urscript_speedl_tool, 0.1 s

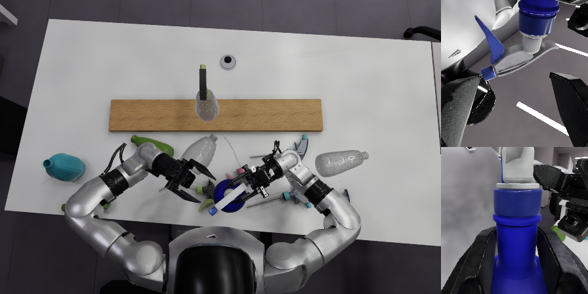R 14 644 12, -86 -17 -49, -49 -1 87, 29. L -45 595 26, 82 -30 -49, 53 5 85, 55. Camera 859, -2 98 20, 100 2 0

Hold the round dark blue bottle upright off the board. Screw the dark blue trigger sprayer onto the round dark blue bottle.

speedl(in_tool([-0.006, 0.049, -0.102, -0.69, -0.01, -0.13]), a=5) # right
rq_move(255) # right
speedl(in_tool([-0.046, 0.023, -0.027, -0.25, -0.66, -0.04]), a=5) # left
rq_move(76) # left
